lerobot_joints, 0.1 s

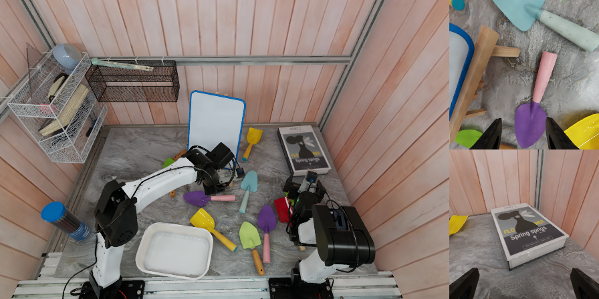R joints -4 90 10 73 16 2, 352 -373 111, 93 -34 -14, -34 -94 0, 93. L joints -48 118 103 -57 -7 32, 332 -31 111, 29 -15 -94, -94 -22 -26, 46. Camera -120 -52 876, 63 -2 -77, -2 -100 0
{"right_j1.pos": -4.2, "right_j2.pos": 90.3, "right_j3.pos": 9.9, "right_j4.pos": 72.7, "right_j5.pos": 15.6, "right_j6.pos": 2.5, "right_grip.pos": 100, "left_j1.pos": -47.7, "left_j2.pos": 117.6, "left_j3.pos": 103.4, "left_j4.pos": -57.4, "left_j5.pos": -6.7, "left_j6.pos": 32.0, "left_grip.pos": 49}

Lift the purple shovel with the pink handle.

{"right_j1.pos": -4.2, "right_j2.pos": 90.3, "right_j3.pos": 9.9, "right_j4.pos": 72.7, "right_j5.pos": 15.6, "right_j6.pos": 2.5, "right_grip.pos": 100, "left_j1.pos": -50.8, "left_j2.pos": 129.7, "left_j3.pos": 121.8, "left_j4.pos": -76.0, "left_j5.pos": -8.3, "left_j6.pos": 37.6, "left_grip.pos": 49}
